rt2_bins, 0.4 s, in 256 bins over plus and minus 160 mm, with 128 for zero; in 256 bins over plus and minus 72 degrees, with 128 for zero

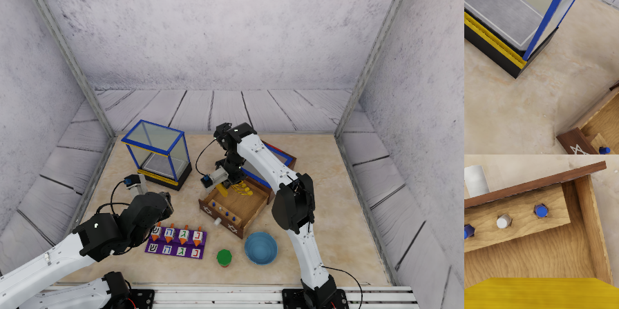R 338 -21 149, -11 24 -96, 80 60 6, 13. L 231 177 236, 83 -4 -56, 20 -91 36, 59. Camera -141 -46 879, 65 0 -76, 0 -100 0

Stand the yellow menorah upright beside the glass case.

0 138 162 139 135 145 80 255 128 128 128 128 128 128 89
